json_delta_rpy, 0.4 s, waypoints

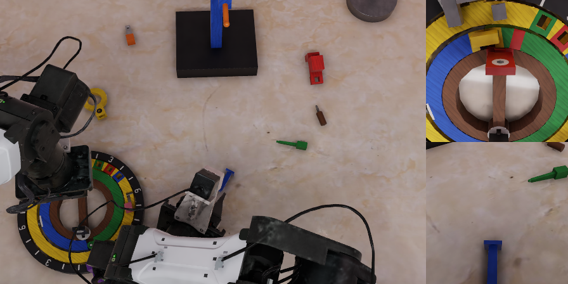R 229 -2 47, 78 -43 -46, -47 -88 2, 24. L 227 217 94, 0 0 -100, 16 -99 0, 27. Camera -6 -1 845, 39 0 -92, 0 -100 0

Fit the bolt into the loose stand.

{"right": {"position": {"x": 13.7, "y": -2.5, "z": -27.4}, "rotation": {"roll": 1.7, "pitch": 0.0, "yaw": -1.3}, "grip": 0.26}, "left": {"position": {"x": 1.8, "y": -1.1, "z": -7.5}, "rotation": {"roll": -0.1, "pitch": 0.2, "yaw": -0.1}}}
